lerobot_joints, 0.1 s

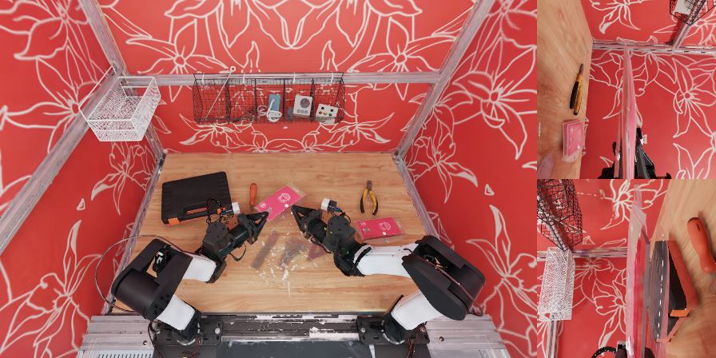R joints 41 90 29 54 1 91, 322 -29 164, 77 63 -11, -9 -6 -99, 11. L joints -27 88 17 69 22 -92, 302 74 159, 65 -76 -2, 5 2 100, 9. Camera -133 58 875, 64 0 -77, 0 -100 -1
{"right_j1.pos": 41.0, "right_j2.pos": 89.7, "right_j3.pos": 28.9, "right_j4.pos": 53.9, "right_j5.pos": 1.3, "right_j6.pos": 90.8, "right_grip.pos": 12, "left_j1.pos": -27.3, "left_j2.pos": 88.4, "left_j3.pos": 17.4, "left_j4.pos": 69.2, "left_j5.pos": 22.4, "left_j6.pos": -91.6, "left_grip.pos": 9}

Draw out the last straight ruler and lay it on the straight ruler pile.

{"right_j1.pos": 41.0, "right_j2.pos": 89.7, "right_j3.pos": 28.9, "right_j4.pos": 53.9, "right_j5.pos": 1.3, "right_j6.pos": 90.8, "right_grip.pos": 10, "left_j1.pos": -26.7, "left_j2.pos": 89.4, "left_j3.pos": 16.0, "left_j4.pos": 71.9, "left_j5.pos": 23.0, "left_j6.pos": -93.7, "left_grip.pos": 5}
